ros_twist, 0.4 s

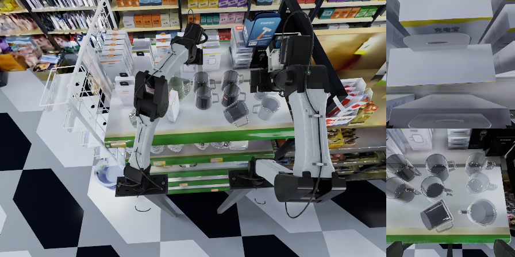R 259 -241 296, 64 1 -77, 1 -100 -1, 92. L 550 10 137, 61 0 -79, -3 -100 -2, 80. Camera -188 23 827, 47 -2 -88, -6 -100 -1

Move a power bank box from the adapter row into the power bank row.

right_twist: {linear: {x: 0.000, y: 0.000, z: 0.000}, angular: {x: 0.00, y: 0.00, z: 0.00}}
right_gripper: {position: 0.092}
left_twist: {linear: {x: -0.001, y: 0.000, z: -0.003}, angular: {x: 0.00, y: 0.01, z: 0.00}}
left_gripper: {position: 0.074}
